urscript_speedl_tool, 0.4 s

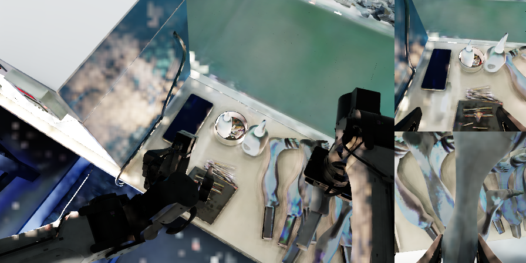R 262 624 158, 13 99 -3, 86 -13 -49, 40. L -19 617 205, 35 57 74, 90 0 -43, 94. Camera 756, 0 91 41, 100 0 0

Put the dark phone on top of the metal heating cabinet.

speedl(in_tool([0.001, 0.028, 0.051, -0.09, -0.11, -0.09]), a=5) # right
rq_move(255) # right
speedl(in_tool([-0.017, -0.069, 0.089, 0.05, -0.02, -0.04]), a=5) # left
rq_move(0) # left
